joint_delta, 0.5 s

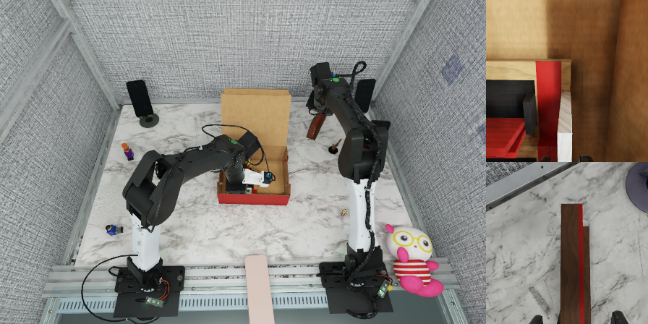R joints 7 138 131 -53 19 31, 583 -292 119, 50 -28 -82, -49 -87 0, 40. L joints -42 114 83 -55 6 51, 274 32 44, -1 -13 -99, -100 6 1, 17. Camera -144 30 856, 55 -1 -84, -2 -100 0

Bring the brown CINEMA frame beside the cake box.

R500500500500500500501 L500477615361499500501
